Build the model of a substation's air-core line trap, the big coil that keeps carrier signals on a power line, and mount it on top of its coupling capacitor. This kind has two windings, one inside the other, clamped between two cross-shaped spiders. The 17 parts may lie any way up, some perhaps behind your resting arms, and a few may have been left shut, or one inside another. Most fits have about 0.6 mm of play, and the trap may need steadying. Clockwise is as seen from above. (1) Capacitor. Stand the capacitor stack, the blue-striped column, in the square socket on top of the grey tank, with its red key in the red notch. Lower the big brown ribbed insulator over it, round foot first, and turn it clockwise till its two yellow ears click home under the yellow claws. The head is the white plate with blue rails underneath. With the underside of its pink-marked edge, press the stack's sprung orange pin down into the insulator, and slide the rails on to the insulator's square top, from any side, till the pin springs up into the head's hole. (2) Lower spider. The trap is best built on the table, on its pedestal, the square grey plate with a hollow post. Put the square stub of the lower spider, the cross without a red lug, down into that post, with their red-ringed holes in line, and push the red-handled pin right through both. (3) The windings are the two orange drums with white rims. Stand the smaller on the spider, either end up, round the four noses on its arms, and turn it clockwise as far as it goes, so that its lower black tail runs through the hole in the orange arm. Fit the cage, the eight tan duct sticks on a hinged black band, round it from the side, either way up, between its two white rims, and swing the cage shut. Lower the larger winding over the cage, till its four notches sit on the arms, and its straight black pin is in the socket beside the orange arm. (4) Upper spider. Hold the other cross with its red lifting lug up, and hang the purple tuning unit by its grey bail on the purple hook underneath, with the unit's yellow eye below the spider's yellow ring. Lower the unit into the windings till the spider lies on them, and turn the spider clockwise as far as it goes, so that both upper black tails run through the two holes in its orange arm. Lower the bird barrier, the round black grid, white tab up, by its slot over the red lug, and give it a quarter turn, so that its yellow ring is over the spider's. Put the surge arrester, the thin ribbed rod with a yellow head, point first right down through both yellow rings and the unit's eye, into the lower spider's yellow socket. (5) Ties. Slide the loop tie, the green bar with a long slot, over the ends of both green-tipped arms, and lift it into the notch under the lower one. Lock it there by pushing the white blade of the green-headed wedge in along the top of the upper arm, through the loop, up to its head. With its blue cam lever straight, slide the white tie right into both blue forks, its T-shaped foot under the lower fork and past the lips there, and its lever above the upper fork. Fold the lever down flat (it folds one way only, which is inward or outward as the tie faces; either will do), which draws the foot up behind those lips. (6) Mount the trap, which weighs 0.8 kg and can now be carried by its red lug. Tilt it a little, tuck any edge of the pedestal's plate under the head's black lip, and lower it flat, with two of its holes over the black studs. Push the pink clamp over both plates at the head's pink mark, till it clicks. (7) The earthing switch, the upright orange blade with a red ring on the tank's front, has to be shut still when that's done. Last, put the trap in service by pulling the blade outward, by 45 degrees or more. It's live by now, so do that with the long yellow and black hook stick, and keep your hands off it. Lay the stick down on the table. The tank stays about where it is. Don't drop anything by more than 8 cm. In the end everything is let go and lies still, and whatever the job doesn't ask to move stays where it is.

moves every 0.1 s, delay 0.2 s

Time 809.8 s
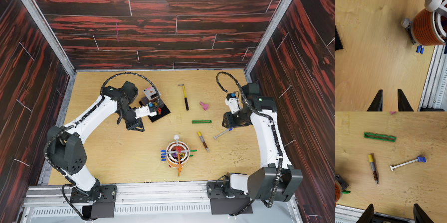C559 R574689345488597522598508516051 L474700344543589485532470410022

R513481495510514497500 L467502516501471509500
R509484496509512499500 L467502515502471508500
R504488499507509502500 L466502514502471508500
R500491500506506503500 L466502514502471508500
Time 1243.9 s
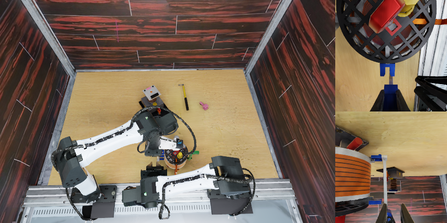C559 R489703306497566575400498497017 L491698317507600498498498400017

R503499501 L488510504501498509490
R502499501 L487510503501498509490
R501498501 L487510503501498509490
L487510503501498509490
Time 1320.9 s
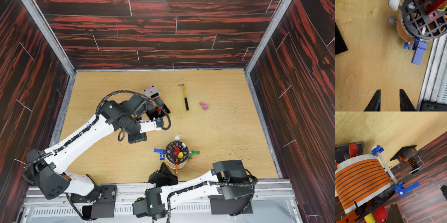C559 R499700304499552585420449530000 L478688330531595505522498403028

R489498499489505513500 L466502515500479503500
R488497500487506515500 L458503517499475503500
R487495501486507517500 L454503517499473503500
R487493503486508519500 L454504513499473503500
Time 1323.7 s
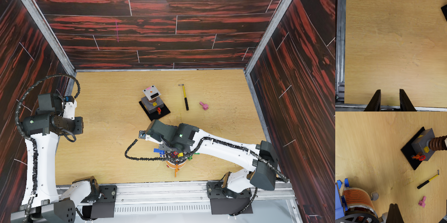C559 R499693335479585548516455588000 L411679337498591540600498508027

R478504543494508530500 L496508498497497502500
R476499531497504525500 L496508499497497502500
R480499531498503523540 L495508499497497502500
R485499534499503522540 L495508499497497502500
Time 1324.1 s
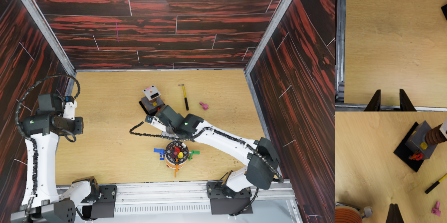C559 R501698348471585544535467587000 L411679337498592540600498509027

R489501533499503521535 L495508499497497502500
R497504537500504519511 L496508499497498502500
R499504535501503518506 L496508499497498502500
R496501531502501517500 L496507499497498501500
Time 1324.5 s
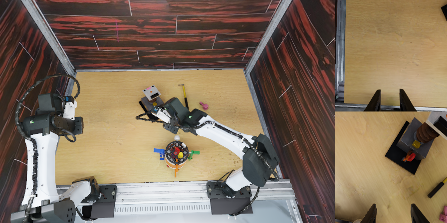C559 R504701357465583543545475585047 L411679337498592540600498509027

R500501532503501516500 L496507499497498501500
R502501532504500516500 L497507499497498501500
R503501531504500515500 L497507499497498501500
R507502531505500514500 L497507499497498501500
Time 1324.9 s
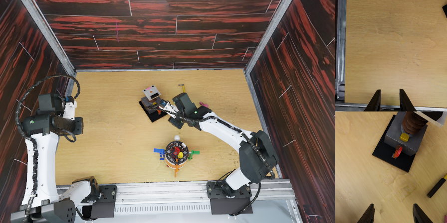C559 R510706365462582543554482582049 L411679336498592540600499509027

R508501531506500515500 L497507499497498501500
R509500530506500514500 L497507499497498501500
R512500531507500514500 L497506500498498501500
R514499530508500514500 L498505500
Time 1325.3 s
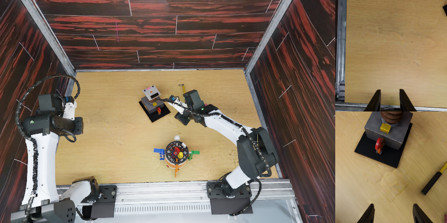C559 R519710372460580544561487578049 L411680336497592539600499510027

R513499528508499514500 L499503501
R516498527509499514500 L499501501
R518498526510499514500
R517497524510499513500
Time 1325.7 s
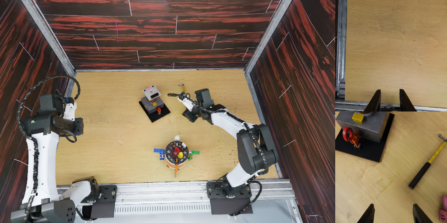C559 R530715378458578547567492573049 L410681336496593538599500511027

R519497523511499512500
R520497522511499511500
R520497519511499510500
R523497518511499510500
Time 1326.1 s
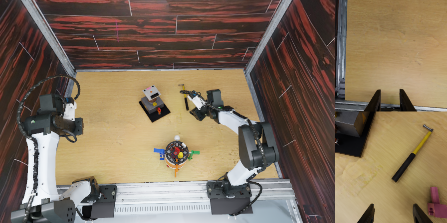C559 R541719383457574551573496568049 L410681336496593538599500511027

R524497516512499510500
R523497515512498509500
R523497512512498508500
R520496512512498507500
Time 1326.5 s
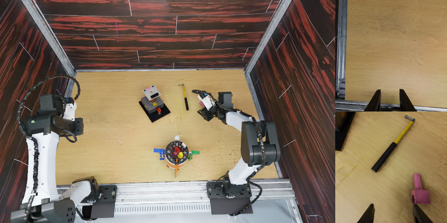C559 R553722385457572555578498563049 L410681336496593537599500511027

R518495510512498507500
R509493510512496506500
R505492510511496505500
R503492510511495505500
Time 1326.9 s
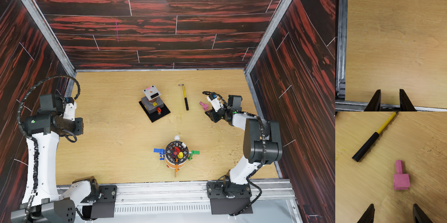C559 R563726385458569559581500558049 L410681336496592538599500511027

R504493509510496504500
R504495508509496504500
R497494510509495504500
R492494513509495503500
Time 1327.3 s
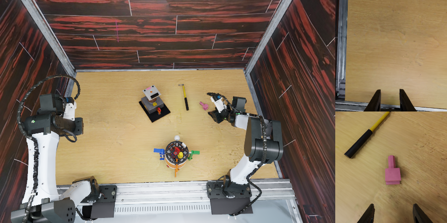C559 R567727385458567561582500557049 L410681336496592538599500511027

R488494515509494503500
R487494516509494503500
R488493517510495503500
R489489516510495503500
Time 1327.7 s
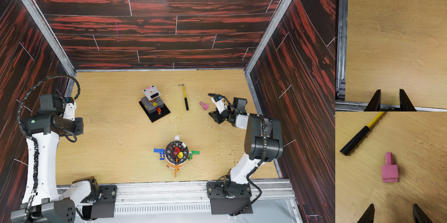C559 R568729385458567560582501557049 L410681336496592538599500511027

R490486516510496503500
R492485515510496503500
R492486514510496503500
R492486514509496503500
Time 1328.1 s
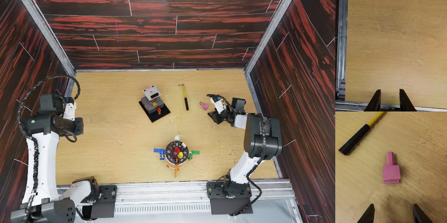C559 R567730386457567560582500558049 L410681336496592538599500511027

R492487513509496503500
R492487513509496503500
R492487513509496503500
R492487513509496503500
R492487513509496503500
R492487513508496503500
R492488512508496503500
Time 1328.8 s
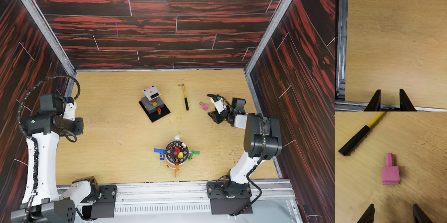C559 R567730386457567561582500558049 L410681336496592538599500511027

R494489510507497502500
R496489510506498502500
R496490509506498502500
R496490508505498502500
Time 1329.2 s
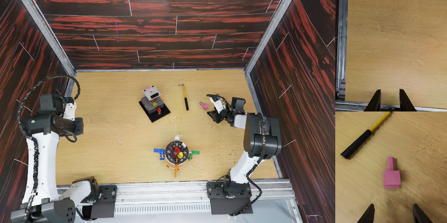C559 R566729387455565562581499559049 L410681336496592538599500511027

R496491508505498502500
R496491508505498502500
R497491508505498502500
R497491508505498501500
R497491508505499501500
R497491508505499501500
R497491508505499501500
R498491508505499501500
R498491508505499501500
R498492507504499501500
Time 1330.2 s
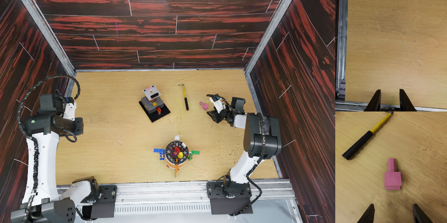C559 R566729388455564562580499560049 L410681336496592538599500511027

R498493506504499501500
R498493506504499501500
R498493506504499501500
R498494506503499502500
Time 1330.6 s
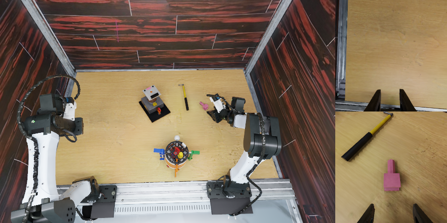C559 R566728388455564563580498560049 L410681336496592538599500511027

R498494505503499502500
R498494505503499502500
R498494505503499501500
R498494505503499501500
R498494505503499501500
R498494505503499501500
R498494505503499501500
R498494505503499501500
R499495504
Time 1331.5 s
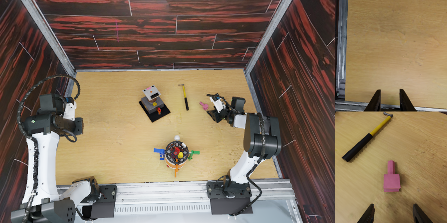C559 R565728388454563563580498560049 L410681336496592538599500511027

R499497503
R500499502
hold
hold
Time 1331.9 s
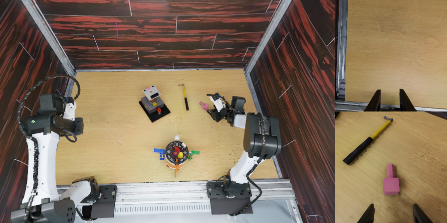C559 R565727389454561564580498560049 L410681336496592538599500511027

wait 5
R495506506499500500500
R491512511498500501500
R491513510
R492512509
